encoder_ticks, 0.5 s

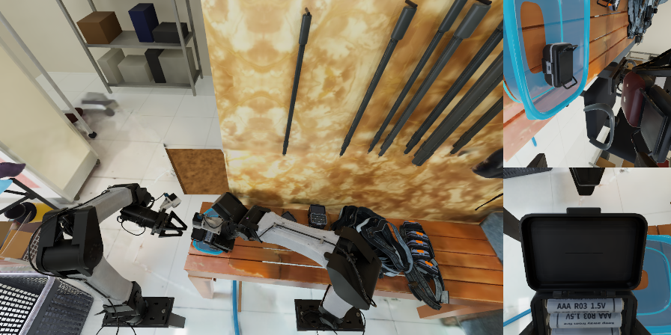R joints 56 96 70 -31 -14 -20, 204 68 137, 9 58 -81, 99 -17 -1, 62. L joints 6 100 60 -78 58 30, 227 190 130, -16 -87 -47, -5 -47 88, 62. Camera -77 -63 846, 64 1 -77, 1 -100 0
2686,3139,2849,1695,1886,1820,62,2117,3181,2726,1161,2705,2384,62

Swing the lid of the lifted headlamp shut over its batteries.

2686,3139,2849,1695,1886,1820,56,1952,3046,2655,1444,2754,2013,61
